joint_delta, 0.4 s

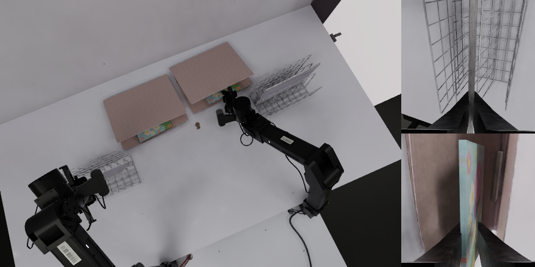R joints 17 118 76 13 11 -84, 558 -165 53, 87 7 -48, 48 4 88, 14. L joints 11 109 131 -92 -5 101, 380 397 239, 32 15 -93, -94 0 -33, 6. Camera 253 68 922, 21 -8 -97, -39 -92 0

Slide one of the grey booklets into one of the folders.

R497520549416487506515 L354319393543450362494
